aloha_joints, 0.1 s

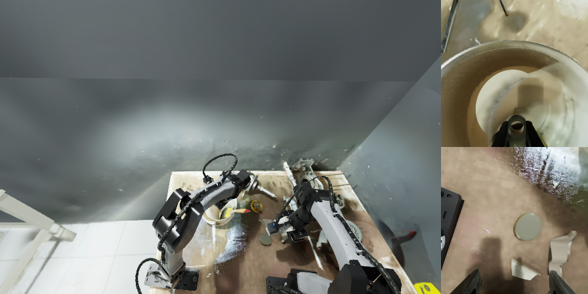R joints 0 75 56 -80 -18 -112, 164 -177 128, -16 31 -94, 93 36 -4, 64. L joints -37 103 74 -60 -23 -90, 300 89 89, 25 31 -92, 80 -60 1, 17. Camera -79 66 854, 68 4 -73, 9 -100 3
[-0.642, 1.791, 1.288, -1.053, -0.404, -1.569, 0.19, -0.002, 1.310, 0.974, -1.403, -0.321, -1.954, 0.69]

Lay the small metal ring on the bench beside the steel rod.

[-0.657, 1.732, 1.363, -1.214, -0.400, -1.588, 0.00, -0.002, 1.310, 0.974, -1.403, -0.321, -1.954, 0.69]
